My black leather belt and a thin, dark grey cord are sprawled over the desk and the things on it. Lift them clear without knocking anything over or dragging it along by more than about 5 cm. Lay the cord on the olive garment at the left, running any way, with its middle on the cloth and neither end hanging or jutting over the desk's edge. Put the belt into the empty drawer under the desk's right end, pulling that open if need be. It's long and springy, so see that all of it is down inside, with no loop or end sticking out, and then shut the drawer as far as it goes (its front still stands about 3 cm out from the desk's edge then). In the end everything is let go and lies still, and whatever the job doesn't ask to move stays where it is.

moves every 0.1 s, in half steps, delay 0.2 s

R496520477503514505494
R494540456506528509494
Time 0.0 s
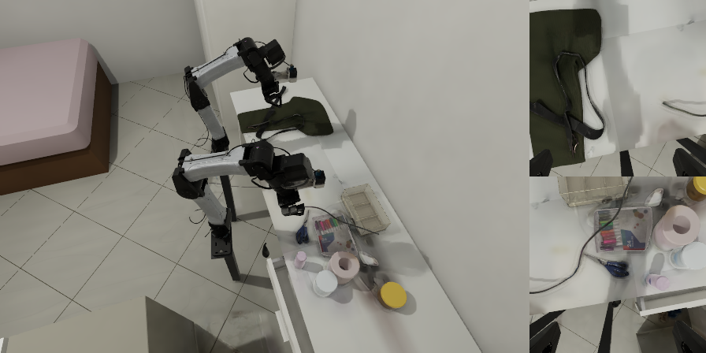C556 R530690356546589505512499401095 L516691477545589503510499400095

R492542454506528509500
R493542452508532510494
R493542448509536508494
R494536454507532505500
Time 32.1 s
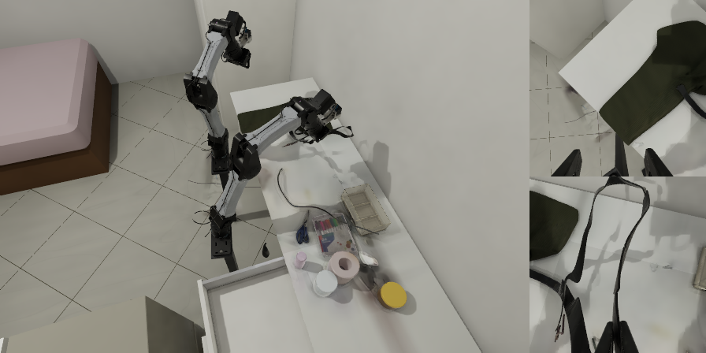C556 R559703438542584534553507416008 L476685527524587543588500452050

R488338422520512457493
R491348429518510459493
R496356446518508459493
R493344442521510455493
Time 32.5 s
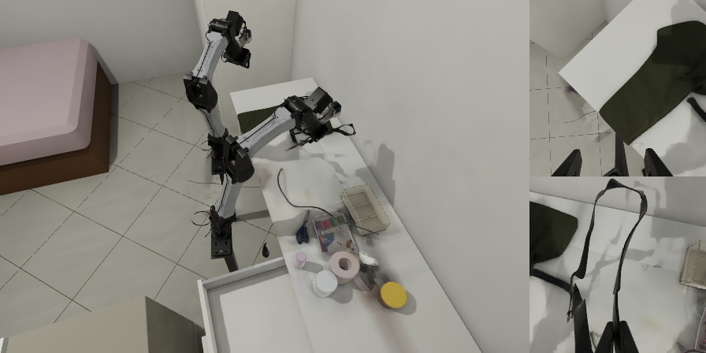C556 R557694431547581535551507414008 L476685527524587543588500452050

R484336424521512453493
R485348428518512457493
R490360445518508459493
R481350437518510457493
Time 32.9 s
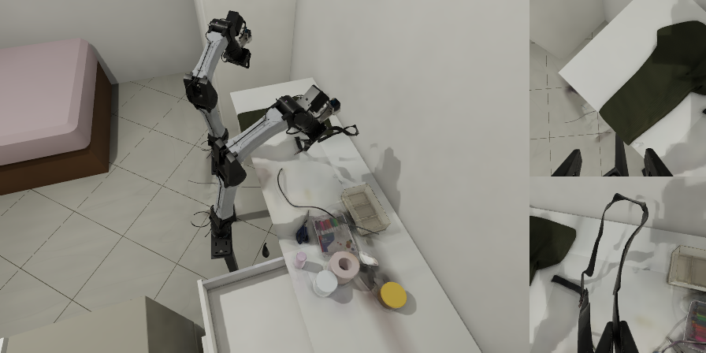C556 R555684424555576536549506413008 L476685527524587543588500452050

R477340418521512453493
R478350423519512455493
R477364439518510459493
R472356434519510455493
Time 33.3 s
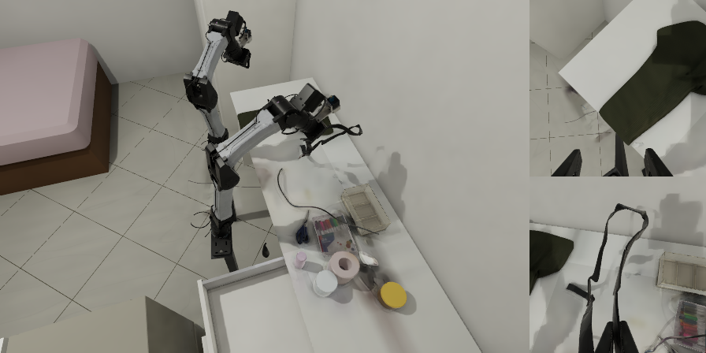C556 R553675417562570537546506411008 L476685527524587543588500452050

R472352409517518454493
R475362418514516456493
R475374436514512460493
R465362424512514456493
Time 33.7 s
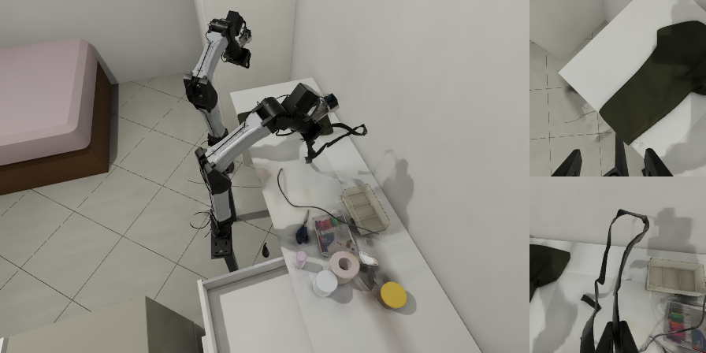C556 R551666409569563536541506409008 L476685527524587543588500452050

R466362410512520456493
R467368416510518457493
R465376438510512459493
R463378436510512457493
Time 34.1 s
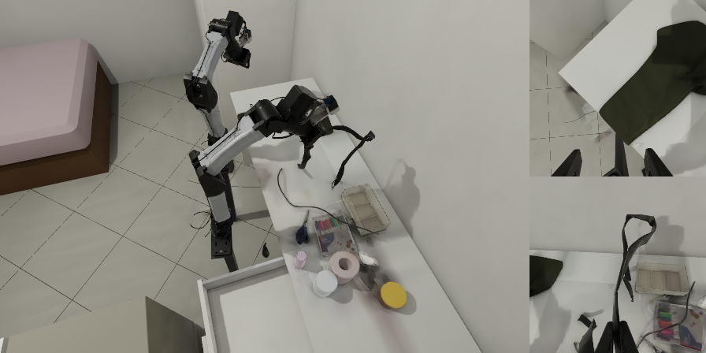C556 R551661402573560533537506407008 L476685527524587543588500452050

R462378418508518457493
R465384424508518459493
R464390440507512461493
R464392432508514459493
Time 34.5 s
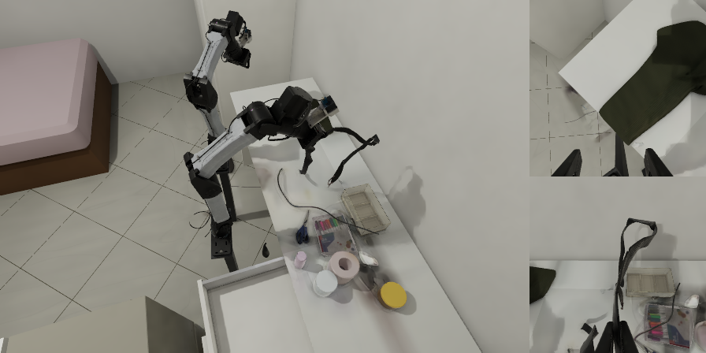C556 R549655393579554528530505405008 L476685527524587543588500452050

R464390412508520457493
R457382394509524453493
R457384423507516452493
R461390450506508454493
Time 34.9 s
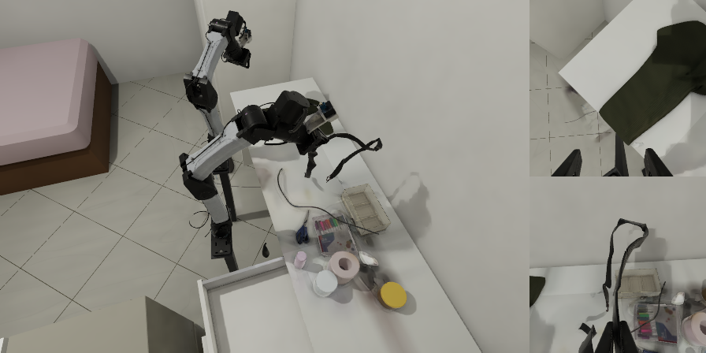C556 R548652384583551521523504403008 L476685527524587543588500452050

R463398446504512458493
R463402424501520460493
R459398405499530459493
R452396399498532459493
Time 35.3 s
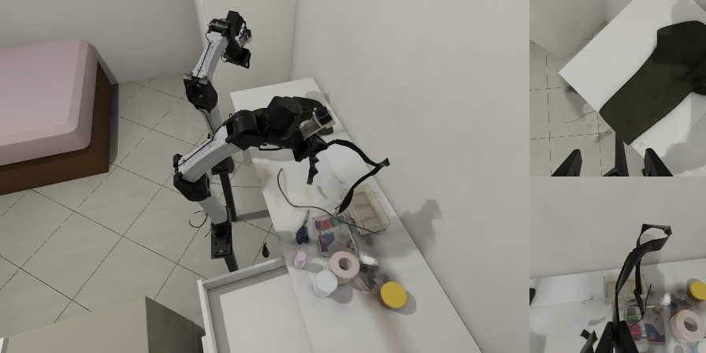C556 R547648375587547515515504401008 L476685527524587543588500452050

R448396399496532458493
R446400394494536458493
R451406426493526462493
R450410432491524462493
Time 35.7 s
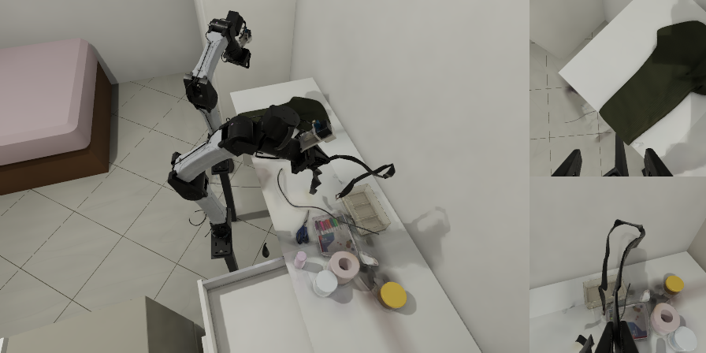C556 R546646363590544503502503400008 L476685527524587543588500452050

R450412421489528461493
R445412402489534461493
R448408429489526461493
R445404435485524461493
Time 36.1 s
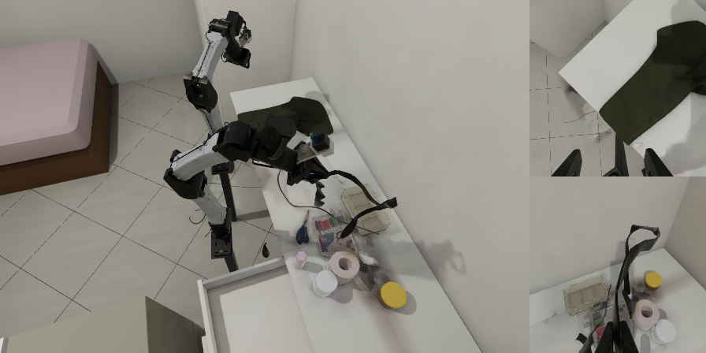C556 R544646350590543490488502401008 L476685527524587543588500452050

R441406432485526463493
R434408417483532462493
R442408440482524464493
R439410446482524466493
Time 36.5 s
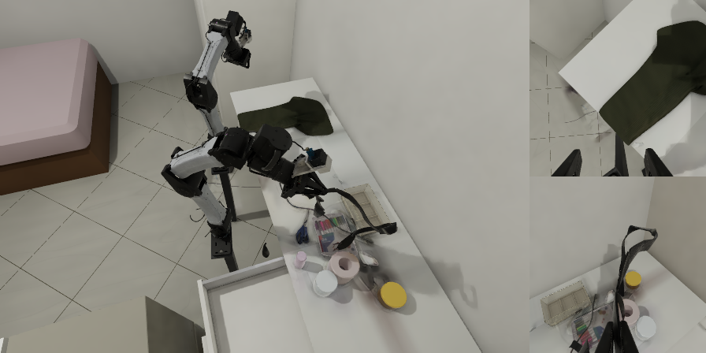C556 R540645335587541474471502404008 L476685527524587543588500452050

R436410441480526468493
R427410423480534468493
R437410447479526470493
R435412453477524469493
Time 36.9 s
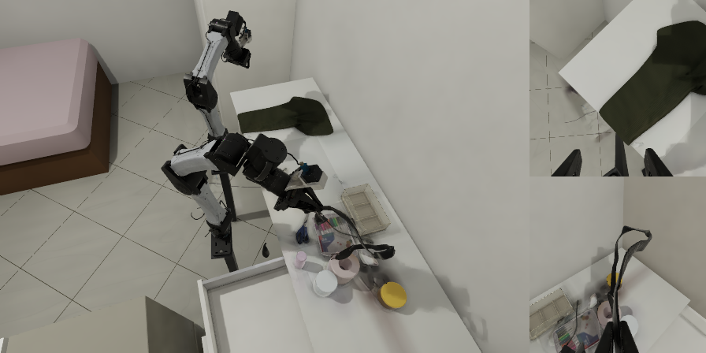C556 R537645325584540464461501408008 L476685527524587543588500452050

R430412448477526471493
R421414432477532473493
R433412453475524473493
R434412459474524475493
